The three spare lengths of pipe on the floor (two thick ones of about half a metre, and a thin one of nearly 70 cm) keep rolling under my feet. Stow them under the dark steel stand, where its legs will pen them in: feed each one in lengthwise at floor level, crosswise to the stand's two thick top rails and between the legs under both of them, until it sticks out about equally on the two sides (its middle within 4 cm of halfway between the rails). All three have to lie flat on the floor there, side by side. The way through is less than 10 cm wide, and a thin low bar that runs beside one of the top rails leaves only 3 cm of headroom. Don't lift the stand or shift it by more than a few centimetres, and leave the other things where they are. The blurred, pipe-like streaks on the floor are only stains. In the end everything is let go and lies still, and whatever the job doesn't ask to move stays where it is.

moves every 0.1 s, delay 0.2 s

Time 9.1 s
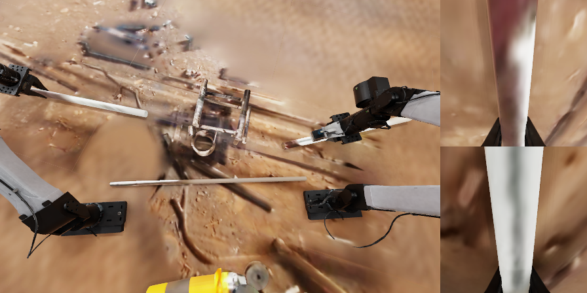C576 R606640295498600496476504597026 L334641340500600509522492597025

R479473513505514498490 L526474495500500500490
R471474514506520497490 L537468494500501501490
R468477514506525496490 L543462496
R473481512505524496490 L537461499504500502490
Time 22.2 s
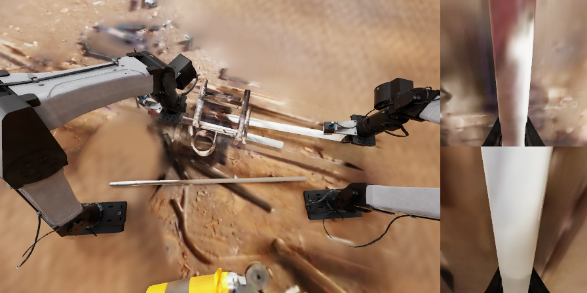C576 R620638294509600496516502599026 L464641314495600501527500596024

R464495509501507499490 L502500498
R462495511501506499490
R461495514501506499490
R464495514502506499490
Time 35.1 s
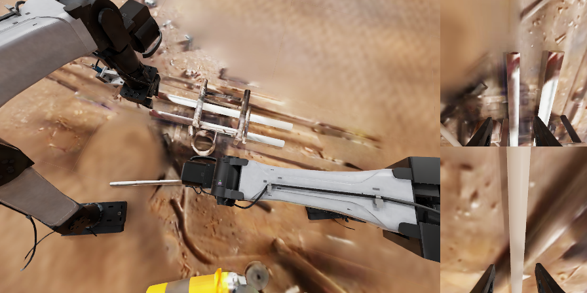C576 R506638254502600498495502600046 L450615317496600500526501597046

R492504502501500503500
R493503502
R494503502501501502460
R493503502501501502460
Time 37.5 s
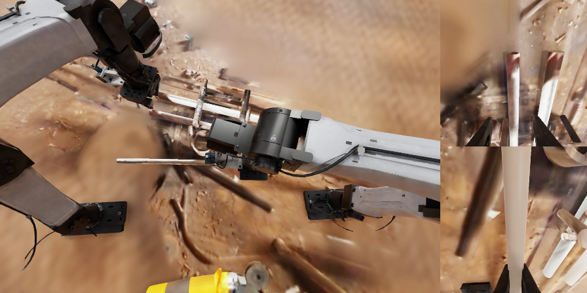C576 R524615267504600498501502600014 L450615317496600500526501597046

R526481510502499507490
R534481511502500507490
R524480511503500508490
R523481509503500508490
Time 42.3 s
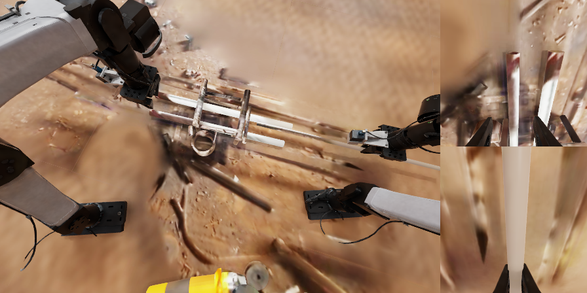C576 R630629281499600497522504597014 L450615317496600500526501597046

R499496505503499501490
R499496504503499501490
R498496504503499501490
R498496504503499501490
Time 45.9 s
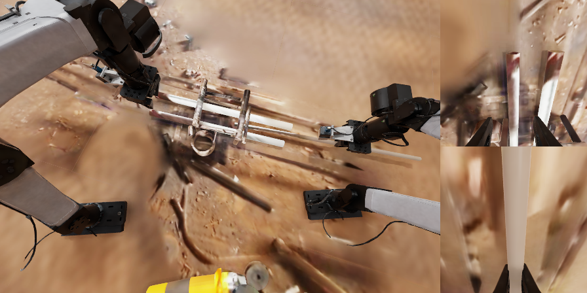C576 R610635288503600500517500599014 L450615317496600500526501597046

R465504511499508499490
R466502512500507499490
R464504512501506500490
R463506511501507500490
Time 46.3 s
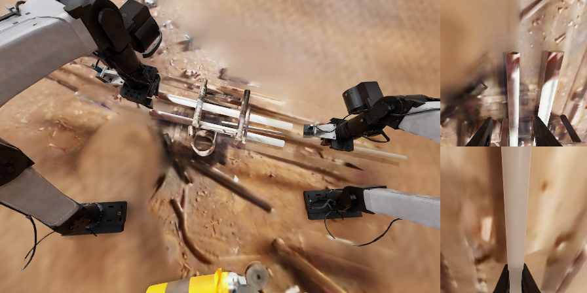C576 R598636290503600498517502598014 L450615317496600500526501597046

R471507509500506500490
R474508511501506502490
R476510512502506503490
R479510512503505503490
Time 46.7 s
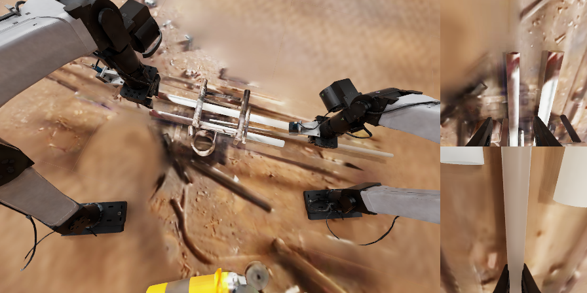C576 R587637292503600497518503598014 L450615317496600500526501597046

R481509511503503503490
R487506509503503502540
R492504509503502501540
R495504507502502500530
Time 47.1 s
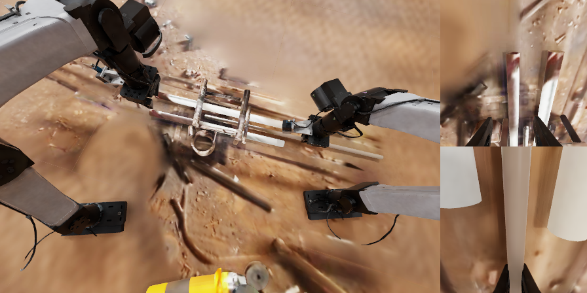C576 R582638293500600497521503598019 L450615317496600500526501597046

R498506503
R499507501
R499507501
R500507501
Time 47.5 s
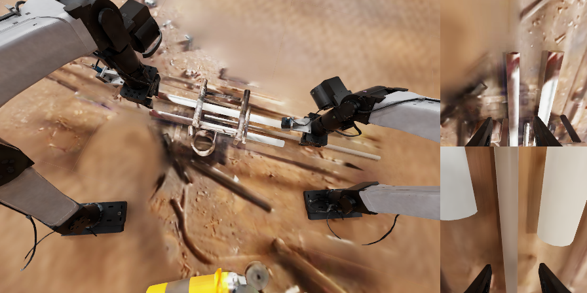C576 R581638295498600499522501598054 L450615317496600500526501597046

R501505500499500496500
R503503498499500494500
R511499494497500490500
R520496489496500486500
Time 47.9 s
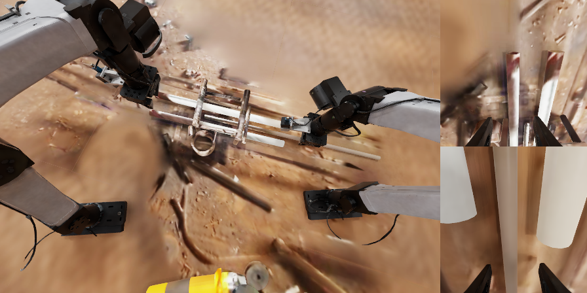C576 R580638295498600500522501598054 L450615317496600500526501597046

R534495485496500485500
R545495482496500485500
R543495483497500488500
R548499481497499490500
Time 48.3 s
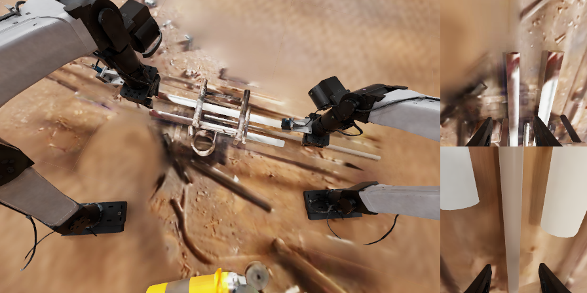C576 R583636294505600498522501598054 L450615317496600500526501597046

R549503480496497492500
R553505479496496493500
R541504483497495494500
R539504484497494495500
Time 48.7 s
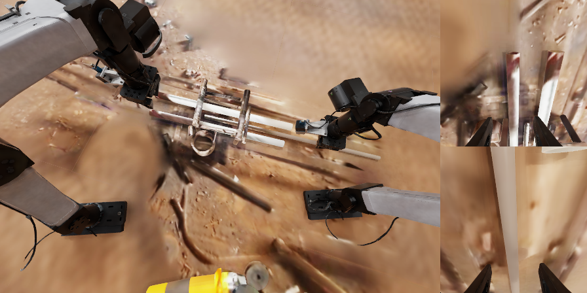C576 R597634290510599497526500596054 L450615317496600500526501597046

R540504484497494496500
R547505483497495496500
R537505486497494496500
R536505487498492496500
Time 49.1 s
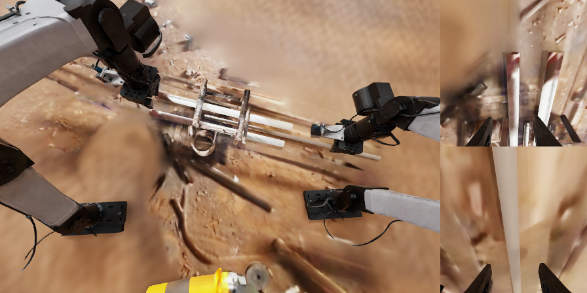C576 R609634287511599497527500596054 L450615317496600500526501597046

R538505486497492497500
R545505484497494497500
R535505487497494497500
R531507488497492497500
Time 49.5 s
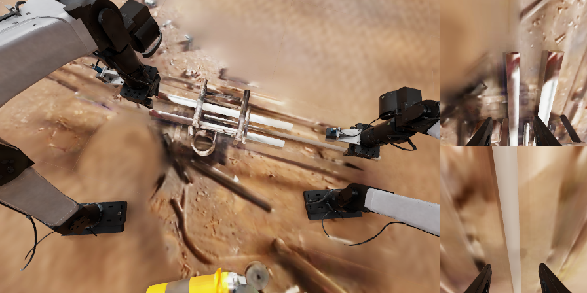C576 R622634284512599497527500596054 L450615317496600500526501597046

R529509489497493498500
R530510488497495498500
R526511489496495498500
R515509492497494499500
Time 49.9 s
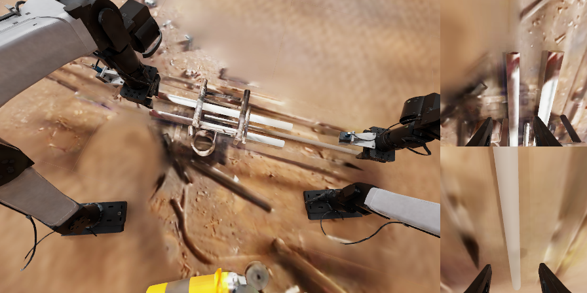C576 R632634281513599497526499596054 L450615317496600500526501597046

R512510493497495499500
R511511494497496499500
R511512493497497499500
R509513493496497500500
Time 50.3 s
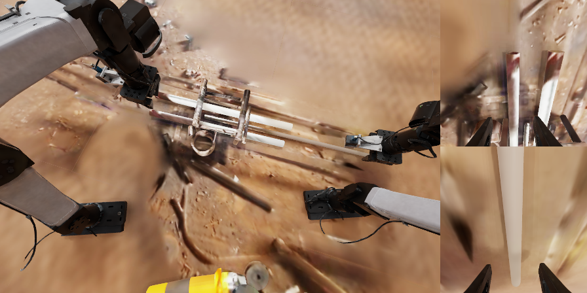C576 R638635279514599498524499597054 L450615317496600500526501597046

R508512493497498500500
R506512493496498500500
R505512493497498500500
R504513493497498500500
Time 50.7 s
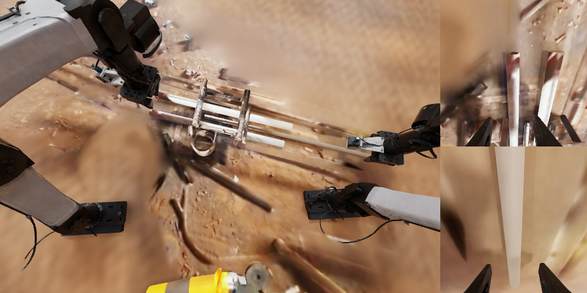C576 R641637279515599498523499597054 L450615317496600500526501597046

R502512492497499500500
R500511492496499500500
R498511491496499501500
R498510491496499501500
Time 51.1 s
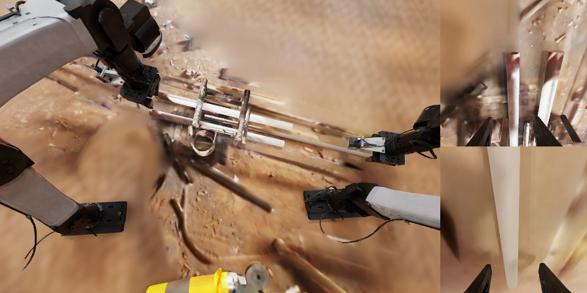C576 R643638279516599499523498597054 L450615317496600500526501597046

R497510491495499501500
R497510490495499501500
R497510490495499501500
R497509490496499501500
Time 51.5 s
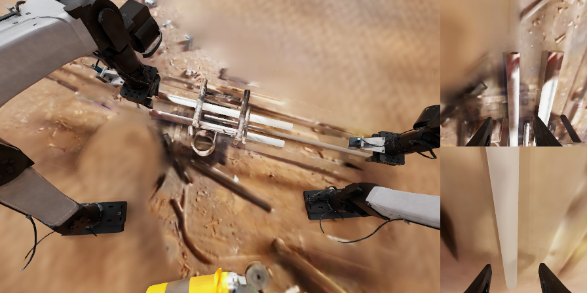C576 R643638279516599499522498597054 L450615317496600500526501597046

R497509491496499501500
R497509491496500501500
R497509491496500501500
R497509491496500501500
R497509490496500501500
R497509490496500501500
R498508491496500500500
R499507493496500500500
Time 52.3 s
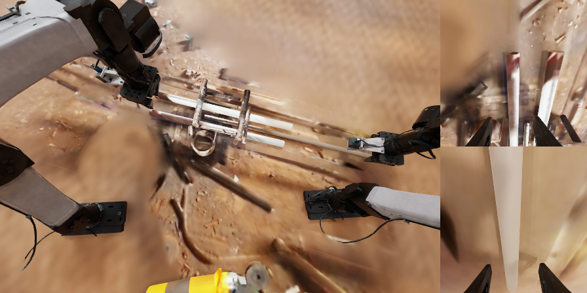C576 R643638279515599498522498598054 L450615317496600500526501597046

R499507493496500500500
R499507493496500500500
R499506494497500500500
R500505494497500500500
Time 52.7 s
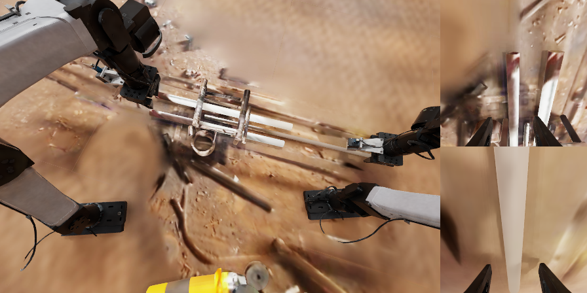C576 R642639278514599498522499598054 L450615317496600500526501597046

R500505494497500500500
R499505494497500500500
R499505494497499500500
R499505494497500500500
R499505494497500500500
R499508494497500500500
R499510494497500500500
R499510493497500500500
R499509493497500500500
R499507494497499500460
R499506494497500500460
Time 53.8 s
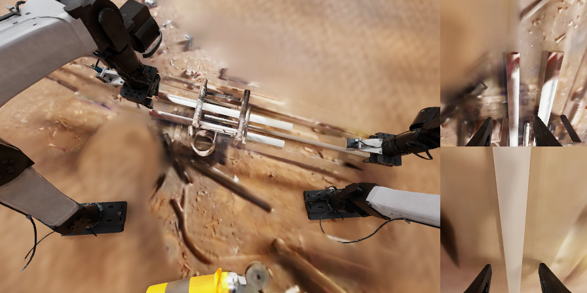C576 R642640278514599498522499598054 L450615317496600500526501597046

R499506494497500500466
R499506494497500500486
R499506494497500500487
R499506494497500500487
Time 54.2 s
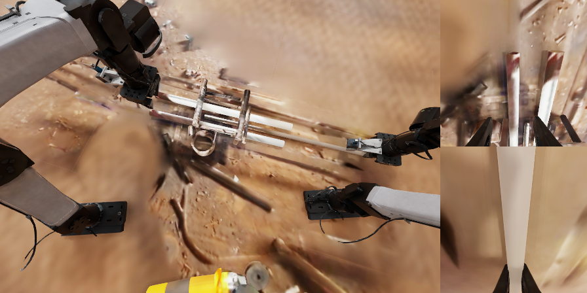C576 R642640278515599498522499598014 L450615317496600500526501597046

R499506494497500500487
R499504494497500500490
R498502494497500499490
R495498495497500499490
R492493496497500499490
R482490499497501498490
R474486503497501498490
R466488506497502498490
R461491506497503498490
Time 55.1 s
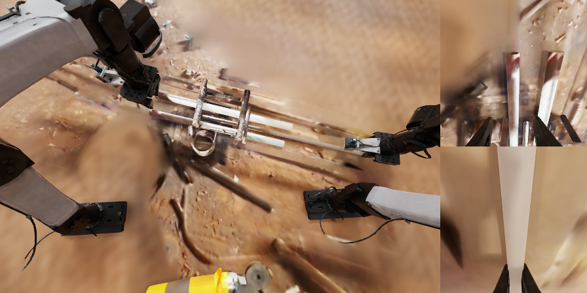C576 R639639279515599497521500598014 L450615317496600500526501597046

R467493504498505498490
R467493504499506498490
R467494504499506498490
R468494505500506498490
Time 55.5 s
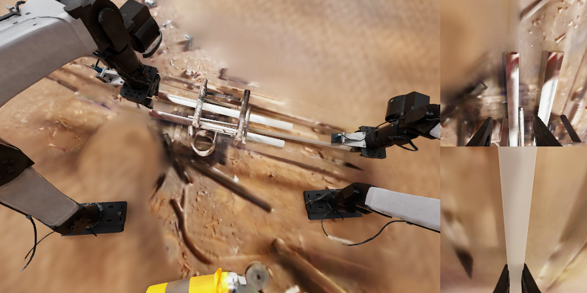C576 R627637283516599495518502598014 L450615317496600500526501597046

R467494506500506498490
R465494508500506498490
R468495509500506498490
R466496509500506499490
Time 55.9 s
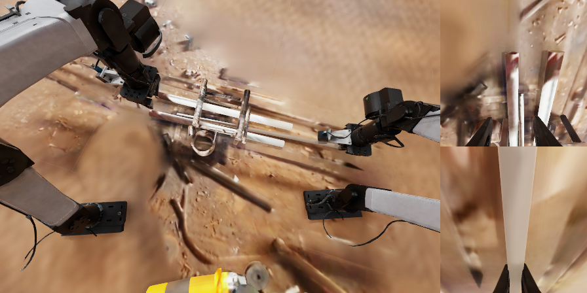C576 R615637286516599495518502598014 L450615317496600500526501597046

R465496508500506499490
R467496508500506499490
R465496509500506499490
R463497509500506499490
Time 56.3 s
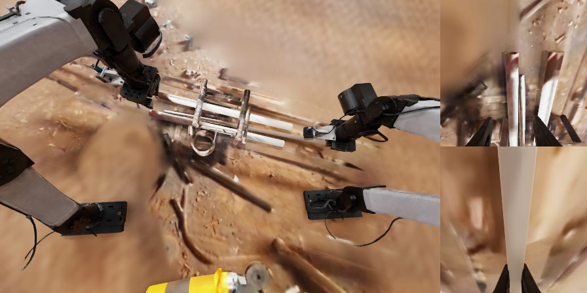C576 R603637289517598495518502598014 L450615317496600500526501597046

R465497509500506499490
R464498509501506500490
R463500509500506500490
R471500507501505500490
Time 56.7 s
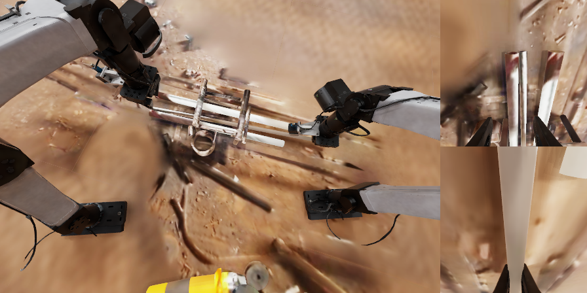C576 R591637292517598495518502598014 L450615317496600500526501597046

R474502507501505501490
R477503506501505502490
R479503507501504502490
R482503508502504502490
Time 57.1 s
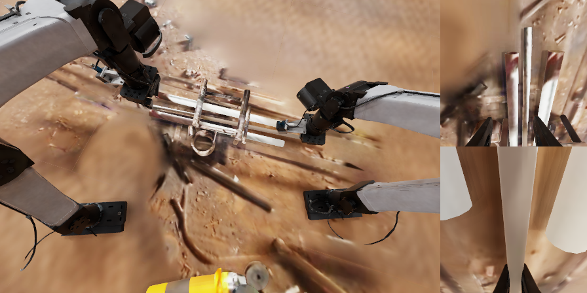C576 R582638294517598494519502598014 L450615317496600500526501597046

R489500507502503501490
R493499506502503501490
R495498507503503501521
R495498506503503501521
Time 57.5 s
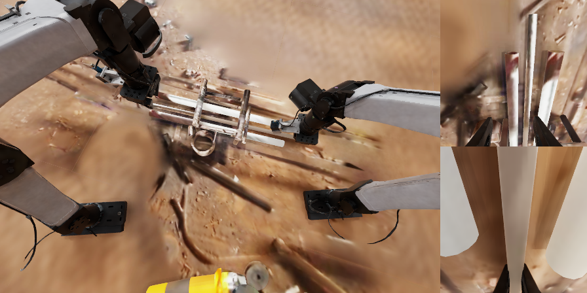C576 R578640295516599493521503598014 L450615317496600500526501597046

R496498506502502501518
R496498505
R496498504
R497498504
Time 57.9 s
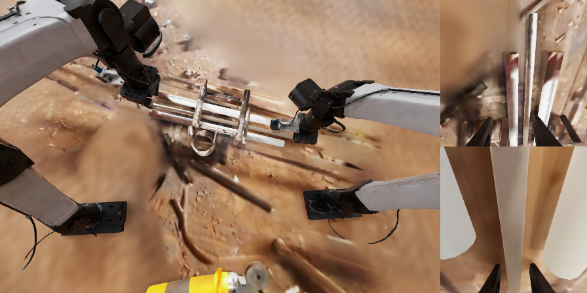C576 R578640295515599494522503598034 L450615317496600500526501597046

R498487503
R498476503
R499471502
R501470499
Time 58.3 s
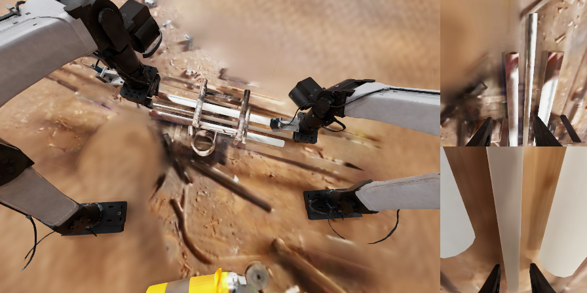C576 R577639296515599494522502598034 L450615317496600500526501597046

R513463494
R524455490
R538449487
R547448485
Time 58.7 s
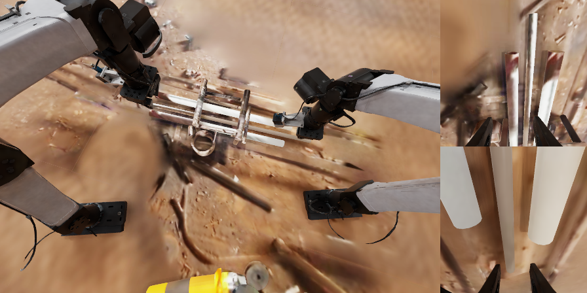C576 R578630297514599496523501597034 L450615317496600500526501597046

R542460484498498497500
R533471484497496497500
R519484488497495497500
R510490493497496497500
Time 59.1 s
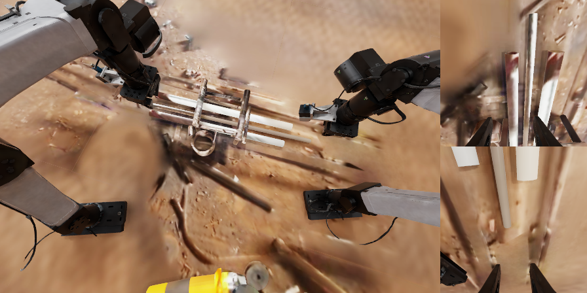C576 R590616295512599497527500596034 L450615317496600500526501597046

R506493497499497498500
R504494499500498498500
R504495499
R504495499
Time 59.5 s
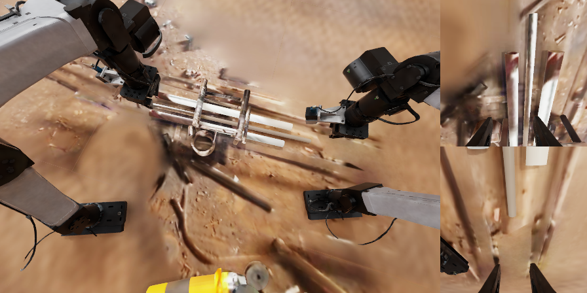C576 R592614292513599495524502597034 L450615317496600500526501597046

R504495500
R504495500
R504495500
R504495500
R504495500
R503495500
R503496500
R502497500
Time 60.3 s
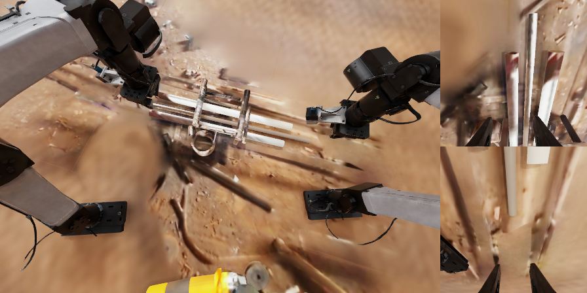C576 R593614292513599494523502597034 L450615317496600500526501597046

R501498500
R501498500
R500498500
R500498500
hold
R500498500
R500498500
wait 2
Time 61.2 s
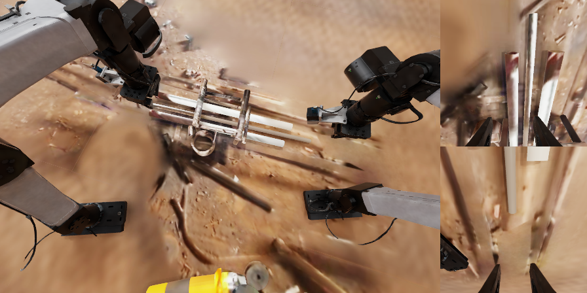C576 R593613292514599494523502597034 L450615317496600500526501597046

hold
hold
hold
hold
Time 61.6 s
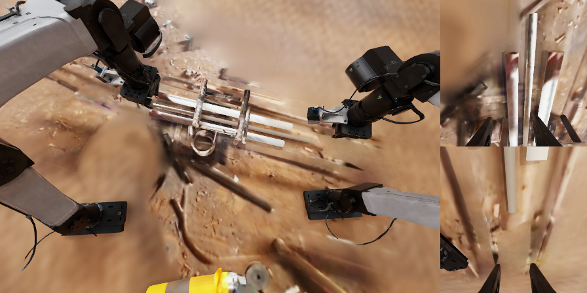C576 R593613292514599495523502597034 L450615317496600500526501597046

hold
hold
hold
hold
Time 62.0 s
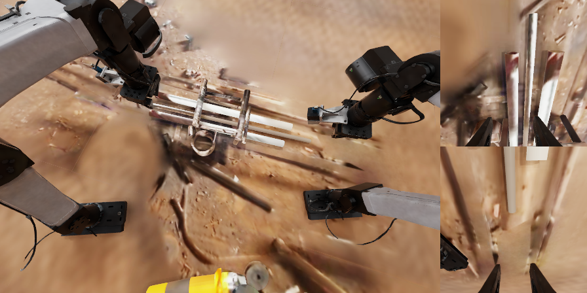C576 R593613292514599495523502597034 L450615317496600500526501597046

hold
hold
hold
hold
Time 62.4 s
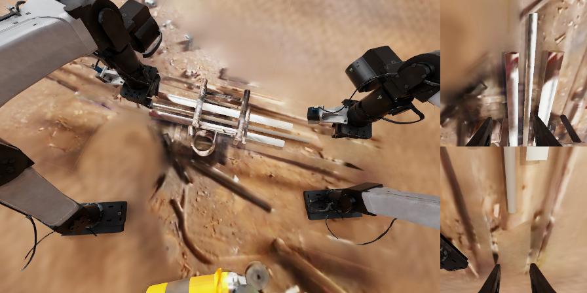C576 R593613292514599495523502597034 L450615317496600500526501597046

hold
hold
hold
hold
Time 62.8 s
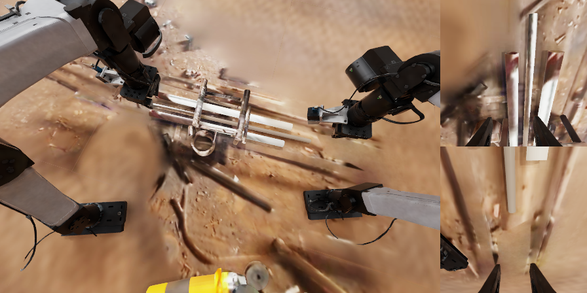C576 R593613292514599495523502597034 L450615317496600500526501597046

done
